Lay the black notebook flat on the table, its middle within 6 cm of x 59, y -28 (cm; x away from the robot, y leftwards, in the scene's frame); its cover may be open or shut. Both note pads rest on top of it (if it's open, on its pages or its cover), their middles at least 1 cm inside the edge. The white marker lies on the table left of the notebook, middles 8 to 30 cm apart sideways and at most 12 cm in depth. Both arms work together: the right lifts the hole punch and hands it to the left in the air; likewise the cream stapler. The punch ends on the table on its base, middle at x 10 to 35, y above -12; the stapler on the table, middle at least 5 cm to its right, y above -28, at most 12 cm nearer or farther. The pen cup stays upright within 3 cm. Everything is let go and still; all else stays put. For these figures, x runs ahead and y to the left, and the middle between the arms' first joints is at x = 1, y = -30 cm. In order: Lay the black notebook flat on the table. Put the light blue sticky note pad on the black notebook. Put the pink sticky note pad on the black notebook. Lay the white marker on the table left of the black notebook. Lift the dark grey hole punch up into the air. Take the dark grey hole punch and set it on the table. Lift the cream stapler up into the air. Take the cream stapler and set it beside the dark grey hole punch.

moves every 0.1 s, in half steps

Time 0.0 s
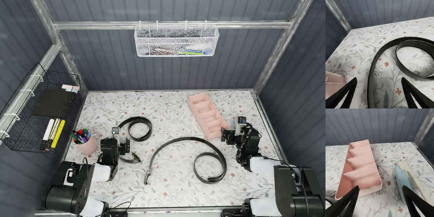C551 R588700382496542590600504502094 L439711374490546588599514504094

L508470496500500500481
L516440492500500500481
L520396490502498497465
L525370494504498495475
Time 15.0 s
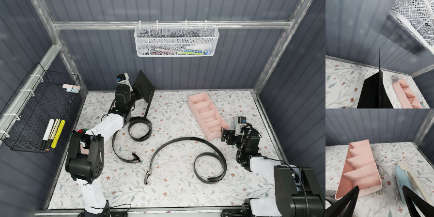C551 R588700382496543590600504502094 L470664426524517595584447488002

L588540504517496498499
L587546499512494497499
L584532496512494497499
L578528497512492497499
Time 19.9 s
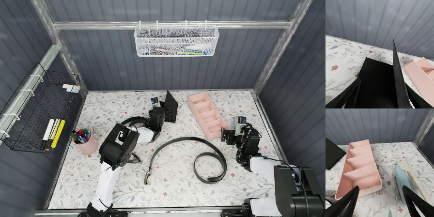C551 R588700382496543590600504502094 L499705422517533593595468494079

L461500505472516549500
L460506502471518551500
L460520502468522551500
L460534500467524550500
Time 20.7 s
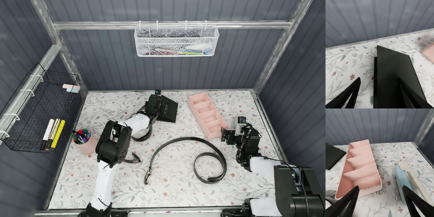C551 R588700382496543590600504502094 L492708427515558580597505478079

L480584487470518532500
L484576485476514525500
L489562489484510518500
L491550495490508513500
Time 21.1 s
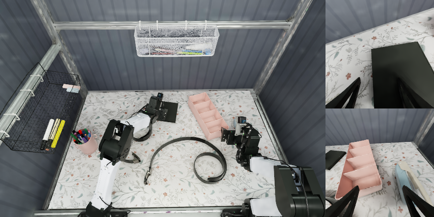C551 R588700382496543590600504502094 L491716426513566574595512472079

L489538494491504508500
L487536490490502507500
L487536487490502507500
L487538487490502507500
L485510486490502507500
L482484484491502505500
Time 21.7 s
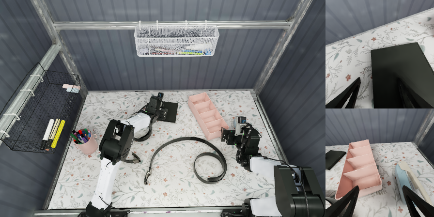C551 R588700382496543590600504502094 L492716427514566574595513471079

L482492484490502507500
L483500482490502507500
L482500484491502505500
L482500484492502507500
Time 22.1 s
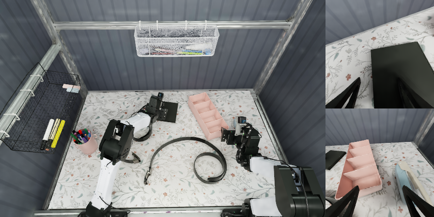C551 R588700382496543590600504502094 L492716426513567573595513471079

L482498484492502507500
L482500484492502507500
L482498484491502505500
L482500484491502505500
L482498484492502507500
L482500484492502507500
L482498484492502507500
L482500484491502505500
L482498484491502505500
L482500484492502507500
L482498484492500507500
L477476477491500505500
L472452471491502505500
L464420462492500504500
L454390462499498502500
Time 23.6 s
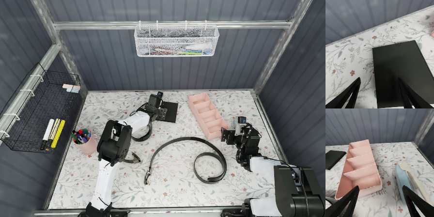C551 R588700382496543590600504502094 L490711424513569572595513471079

L436370456502494497500
L421366449505492494500
L411372445505488491494
L411376445504488488494
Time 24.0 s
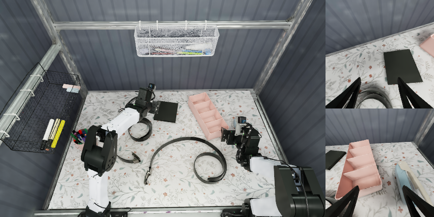C551 R588700382496543590600504502094 L480688419512563577596511476076

L414382444503488487493
L417388441503488487500
L413394436501488488494
L410398433500488490500
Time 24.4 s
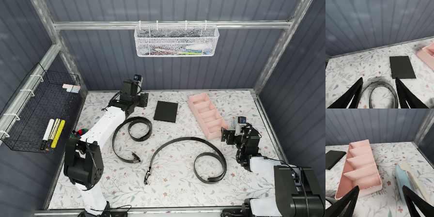C551 R588700382496543590600504502094 L468667413511557582598506483068

L406404432499490492500
L402408430499492492500
L400406430498492493500
L400400430501494496500
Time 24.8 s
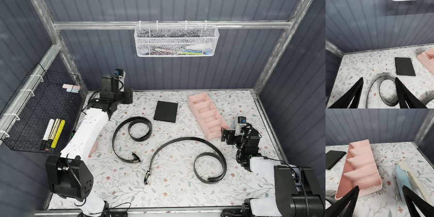C551 R588700382496543590600504502094 L452653405508555583599501490067

L400396430502496497500
L401400426503500500500
L402406424500500500500
L403412423500502500500
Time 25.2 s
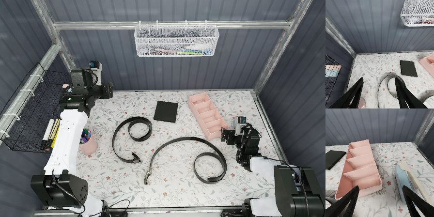C551 R588700382496543590600504502094 L433636398504551586600500496067

L402422424498504503500
L397434424497504508500
L395452430493506512500
L392474440488508516500
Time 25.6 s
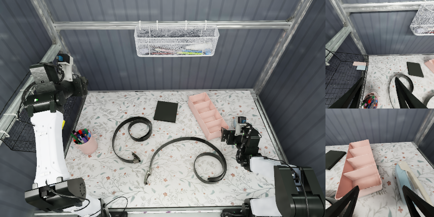C551 R588700382496543590600504502094 L413621388497547588600504501067

L389504455481510521500
L384526464477512523500
L400544473476512522500
L415546483477512520500
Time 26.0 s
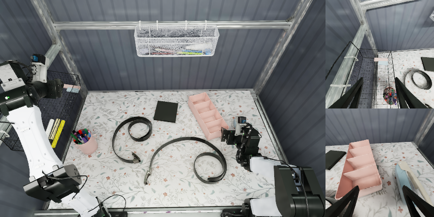C551 R588700382496543590600504502094 L391622385490553584599516502067

L453554502482514514500
L475558519485512509500
L494564531489510504500
L497568540490506503500
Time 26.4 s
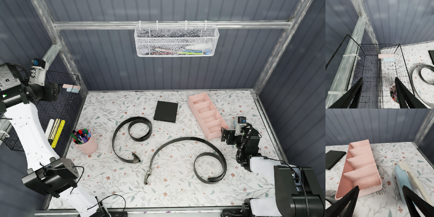C551 R588700382496543590600504502094 L385629387490558581598520497067

L495566542493504502500
L497558543495502504500
L496538528
L493520515
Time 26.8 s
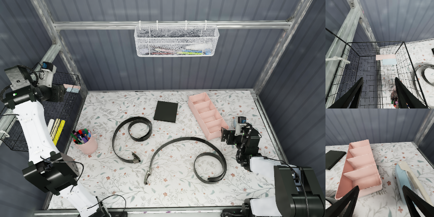C551 R588700382496543590600504502094 L385637393491560580598520496067

L496510505
L499510502
L500512500
L501514498
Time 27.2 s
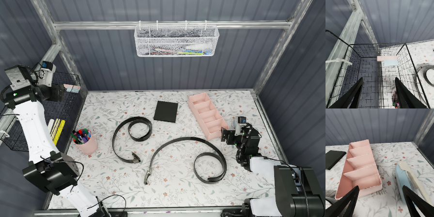C551 R588700382496543590600504502094 L385636394490559580598521496067

L501514498
L501514498
L501514498
L501514498
L501514498
L501514498
L501512498
L501506498
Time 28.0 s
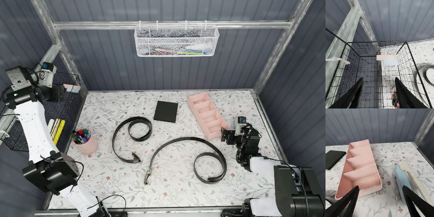C551 R588700382496543590600504502094 L385638394491560580598521496067

hold
hold
hold
L500510510
L499522522497500500500
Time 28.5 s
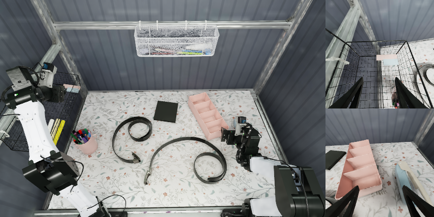C551 R588700382496543590600504502094 L385639394491560579598521496067

L498532532496498499500
L495538539
L494538538
L490534535498494499500
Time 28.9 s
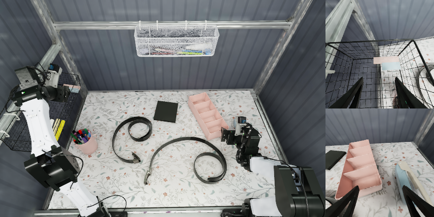C551 R588700382496543590600504502094 L385645399491563577598521494067

L491526531500494500500
L492520530
L492518527
L492518524500494497500
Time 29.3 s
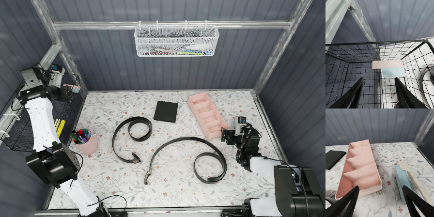C551 R588700382496543590600504502094 L384649403490563577597522495067

L492520524
L493520522
L495506516
L495504509
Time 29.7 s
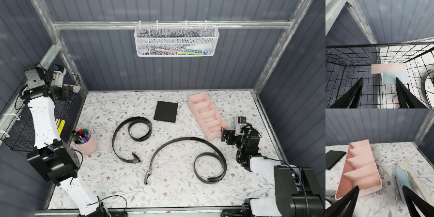C551 R588700382496543590600504502094 L384651406489563577597522496067

L495504506
L495504506
L496504505
L496504502
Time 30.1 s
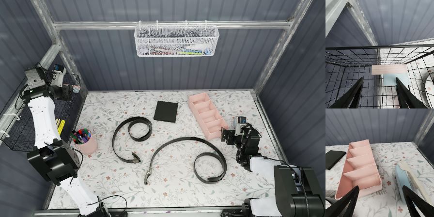C551 R588700382496543590600504502094 L384651406489563577598522496067

L496504502
L496504502
L496504502
L496504502
L496504502
L497504500
L498504499
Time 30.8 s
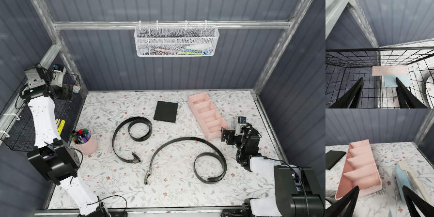C551 R588700382496543590600504502094 L383651407489562577598522497067

L500504497
L500504497
L500504497497500498474
L500504497497500498474
L501504496497500498486
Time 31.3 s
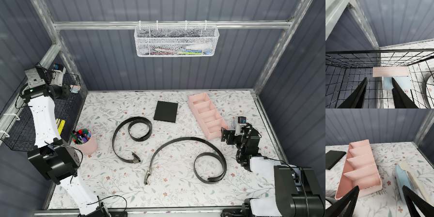C551 R588700382496543590600504502094 L383651407489562577598522497050

L502504494497500498491
L502504494497500498491
L502506494497500498491
L502504494
L502504494
L507484485
L508466476500500500490
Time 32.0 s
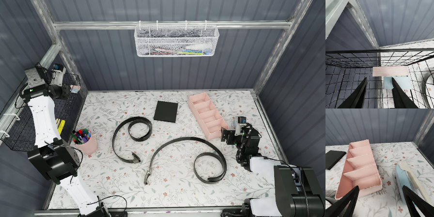C551 R588700382496543590600504502094 L383651407489563577598521497050

L508452470504500498490
L506442469508500499490
L507426468516502499490
L512408469524504498490
